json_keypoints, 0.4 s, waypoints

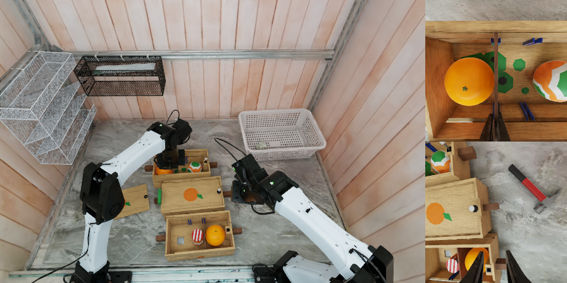R 228 -163 176, 39 19 -90, -2 -98 -22, 26. L 382 86 112, 15 7 -99, 8 -100 -6, 2. Camera -119 -62 882, 63 -1 -77, -2 -100 0
{"right": {"points": [180.6, -185.6, 283.8, 228.1, -140.4, 180.7, 227.1, -184.9, 170.8]}, "left": {"points": [363.5, 77.9, 230.0, 382.4, 74.9, 111.0, 380.6, 97.3, 112.3]}}

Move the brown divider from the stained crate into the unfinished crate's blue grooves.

{"right": {"points": [178.8, -186.1, 283.9, 226.4, -139.7, 181.3, 225.3, -184.9, 170.9]}, "left": {"points": [311.8, 69.8, 329.7, 342.4, 59.4, 213.7, 342.6, 79.4, 213.7]}}
